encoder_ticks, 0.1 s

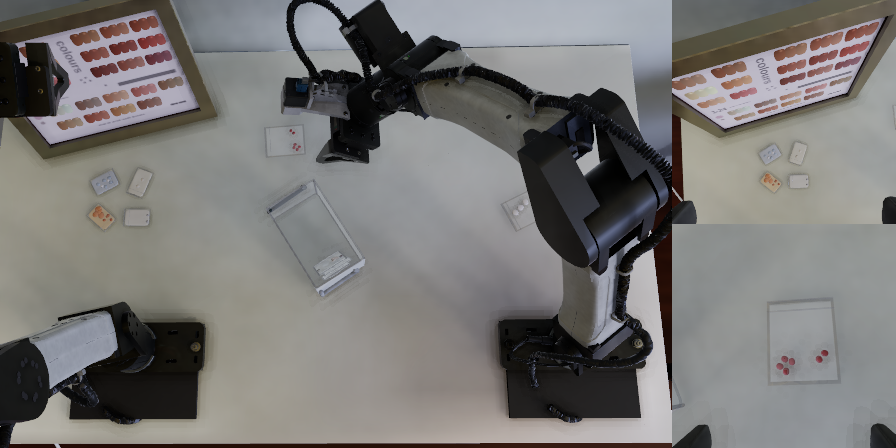R joints 37 119 81 -30 -34 -47, 309 38 45, -9 63 -77, 100 4 -8, 80. L joints 12 78 97 -84 7 12, 278 350 296, 44 -3 -90, -3 -100 1, 93. Camera 2 0 851, 20 2 -98, -1 -100 -3
2467,3403,2966,1705,1662,1513,80,2187,2934,3154,1092,2125,2188,93

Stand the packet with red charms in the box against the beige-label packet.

2468,3402,2968,1764,1635,1507,80,2187,2934,3154,1092,2125,2188,94
